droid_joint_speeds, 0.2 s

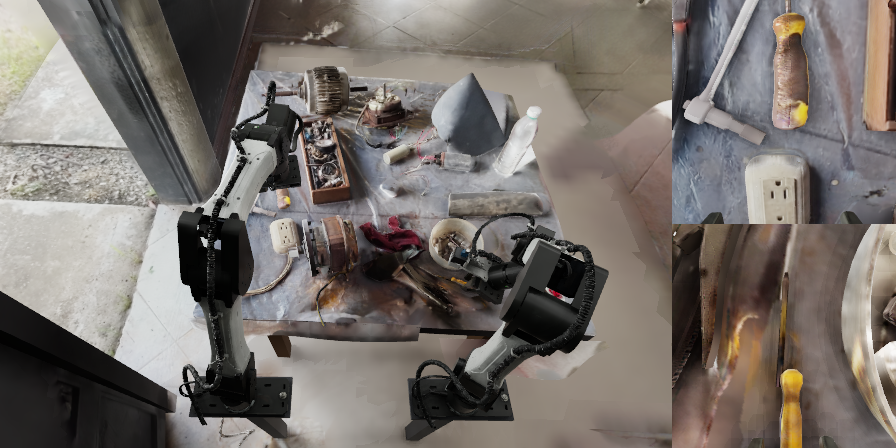R joints -31 96 48 -42 -30 -98, 259 -289 -2, 25 43 -87, 91 -40 6, 25. L joints -11 112 104 -63 -9 -21, 449 172 146, 36 10 -93, 22 -98 -2, 53. Camera -154 20 884, 55 1 -83, 1 -100 -1

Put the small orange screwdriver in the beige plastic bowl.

[0.00, 0.00, 0.00, 0.00, 0.00, 0.01, 0.72, 0.00, 0.00, 0.00, 0.00, 0.00, 0.00, 0.43]
